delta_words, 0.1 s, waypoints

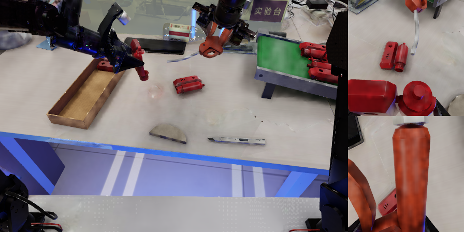R 109 323 595, -8 88 47, 86 30 -41, 53. L -106 324 519, 79 53 31, 40 -5 -92, 68. Camera 491, -2 73 69, 100 2 0

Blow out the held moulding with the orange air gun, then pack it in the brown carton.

R left 14 down 17 near 31 tipnear 5 ccw 35 tipright 15 close 41 L left 37 up 10 away 46 tipnear 27 ccw 23 tipright 5 close 40
